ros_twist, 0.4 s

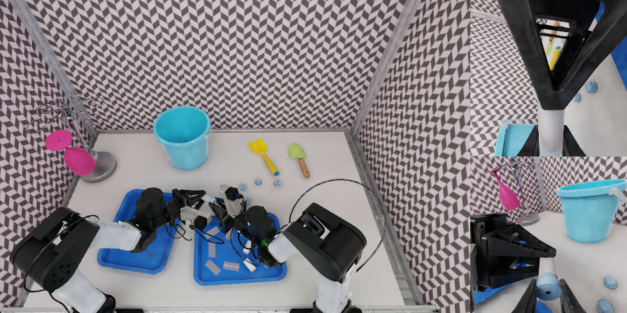R 308 11 129, 64 76 -10, 75 -65 -14, 24. L 339 54 119, 61 -75 -26, -35 3 -94, 22. Camera -124 -63 881, 64 1 -77, 0 -100 -1

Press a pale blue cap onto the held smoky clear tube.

right_twist: {linear: {x: -0.001, y: -0.001, z: -0.004}, angular: {x: -0.01, y: 0.01, z: 0.00}}
right_gripper: {position: 0.019}
left_twist: {linear: {x: -0.004, y: -0.006, z: 0.000}, angular: {x: -0.01, y: 0.02, z: -0.03}}
left_gripper: {position: 0.017}
